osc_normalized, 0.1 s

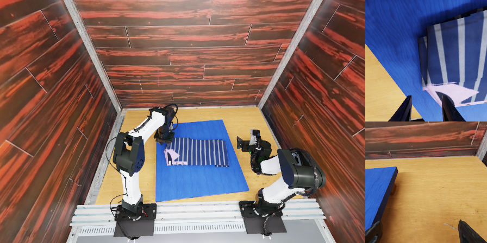R 370 -322 102, 96 6 -29, 4 -100 -7, 92. L 323 170 130, -5 2 -100, -27 -96 0, 39. Camera -147 73 867, 66 -1 -75, -2 -100 -1

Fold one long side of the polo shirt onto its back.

[0.000, 0.000, 0.000, 0.000, 0.000, 0.000, -1.00, -0.002, 0.000, -0.038, -0.002, 0.006, 0.001, 0.17]
